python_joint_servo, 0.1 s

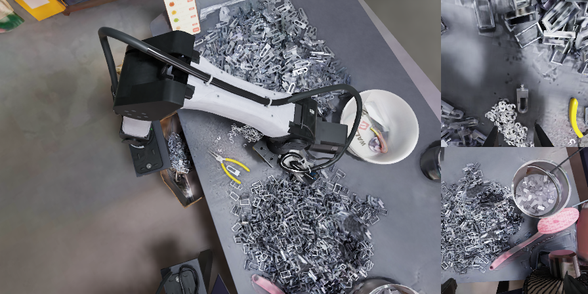R joints -13 79 99 -84 -6 -10, 279 -277 307, 44 1 -90, -1 -100 -2, 92. L joints -25 109 77 -59 0 39, 311 87 57, 0 1 -100, -90 -44 0, 30. Camera 148 -6 750, 6 19 -98, 96 -30 0
right.servo_j([-0.224, 1.377, 1.722, -1.475, -0.099, -0.182])
right.gripper.move(0.092)
left.servo_j([-0.439, 1.894, 1.338, -1.029, 0.000, 0.678])
left.gripper.move(0.030)

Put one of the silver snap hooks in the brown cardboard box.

left.servo_j([-0.440, 1.894, 1.338, -1.029, 0.000, 0.676])
left.gripper.move(0.029)
